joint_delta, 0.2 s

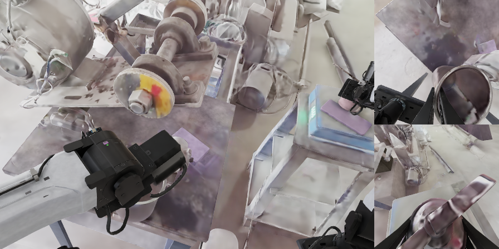R joints -30 126 77 15 10 5, 489 -624 63, 62 -56 -55, -66 -75 1, 73. L joints -59 58 49 -73 -29 -79, 156 213 151, 47 16 -87, 38 -93 4, 11. Camera -122 153 666, 64 -16 -75, -16 -98 8

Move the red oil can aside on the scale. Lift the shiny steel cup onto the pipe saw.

R511549588505539516483 L617432512521520610489
